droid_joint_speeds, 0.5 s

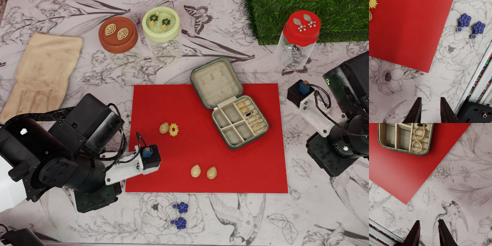R joints 25 69 48 -55 -3 -13, 203 -197 112, 19 16 -97, 64 -77 0, 26. L joints -38 65 42 -58 5 33, 140 173 89, 4 -16 -99, -95 -30 1, 25. Camera -1 4 720, 39 6 -92, 2 -100 -6

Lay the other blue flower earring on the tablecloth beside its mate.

[0.00, 0.00, 0.00, 0.00, 0.00, 0.00, 0.73, 0.13, -0.01, 0.01, -0.03, 0.01, 0.05, 0.74]
